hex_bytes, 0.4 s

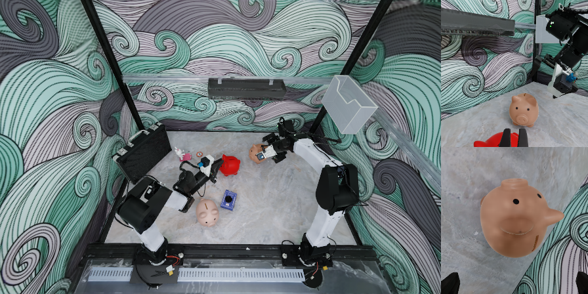R 269 720 616, -21 83 51, -47 -55 69, 98. L 12 658 485, 70 -15 70, 71 -1 -71, 5. Camera 868, 1 75 66, 100 -2 0

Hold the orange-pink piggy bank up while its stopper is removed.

80E7FA82B80680A8090007FF8057FC7FB80F7F5F24
